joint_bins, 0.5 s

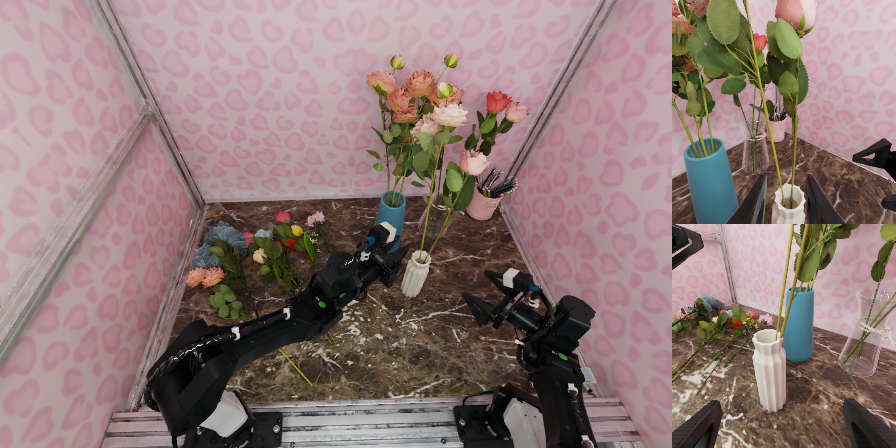R joints -31 43 16 11 -68 -16, 251 -272 204, 78 61 -10, 62 -79 0, 89. L joints -51 88 55 37 1 -2, 304 -78 311, 61 -79 5, -79 -61 4, 29. Camera -96 71 876, 63 -1 -77, -3 -100 -1

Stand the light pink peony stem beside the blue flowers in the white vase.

128 128 128 128 128 128 248 128 112 116 117 127 131 84
